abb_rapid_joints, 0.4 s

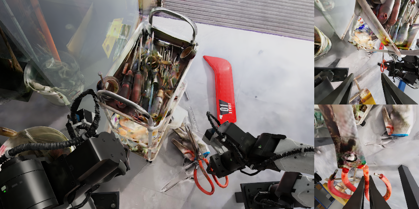R joints 49 74 24 -26 -21 35, 89 -104 296, -13 40 -91, 27 -87 -42, 9. L joints -61 44 62 -79 -13 -73, 110 180 524, 42 -30 -85, 18 -90 41, 59. Camera 0 106 1044, 41 -6 -91, -6 -100 4
T_ROB_R: MoveAbsJ [49.4,74.4,24.2,-26.3,-20.6,34.6], vmax, fine, tool0;
T_ROB_R: g_MoveTo 9.1;
T_ROB_L: MoveAbsJ [-60.9,43.8,61.9,-79.3,-13.0,-73.4], vmax, fine, tool0;
T_ROB_L: g_MoveTo 59.2;

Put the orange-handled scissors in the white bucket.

T_ROB_R: MoveAbsJ [43.4,63.8,31.6,-35.4,-32.9,64.5], vmax, fine, tool0;
T_ROB_R: g_MoveTo 0.0;
T_ROB_L: MoveAbsJ [-83.3,52.9,68.5,-74.6,-27.0,-90.5], vmax, fine, tool0;
T_ROB_L: g_MoveTo 59.8;
